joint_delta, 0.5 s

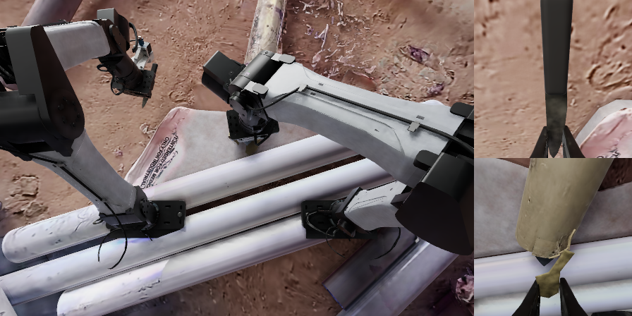R joints 50 100 72 -63 0 40, 198 -17 163, -1 -1 -100, 16 -99 1, 22. L joints 6 117 71 -44 0 18, 348 289 61, -1 0 -100, -20 -98 0, 16. Camera 43 18 703, 17 0 -99, 0 -100 0

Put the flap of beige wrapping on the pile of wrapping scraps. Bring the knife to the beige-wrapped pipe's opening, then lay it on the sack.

R388504501545531408493 L500500500500500500494
